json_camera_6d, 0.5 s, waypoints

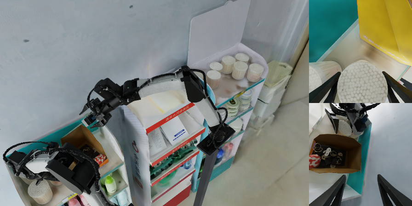R -287 71 1143, -79 51 34, -59 -79 -16, 69. L -425 285 1142, 6 21 98, 98 16 -10, 88. Camera 1097, 0 -68 -73
{"right": {"position": [-0.287, 0.071, 1.143], "rotation": [-0.183, 0.325, -0.928, -0.586, -0.794, -0.162], "gripper": 0.069}, "left": {"position": [-0.425, 0.285, 1.142], "rotation": [0.181, -0.964, 0.196, 0.981, 0.165, -0.098], "gripper": 0.088}}

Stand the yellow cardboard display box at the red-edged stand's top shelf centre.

{"right": {"position": [-0.287, 0.071, 1.143], "rotation": [-0.184, 0.324, -0.928, -0.585, -0.795, -0.161], "gripper": 0.070}, "left": {"position": [-0.414, 0.249, 1.073], "rotation": [0.095, -0.983, 0.155, 0.995, 0.092, -0.026], "gripper": 0.089}}
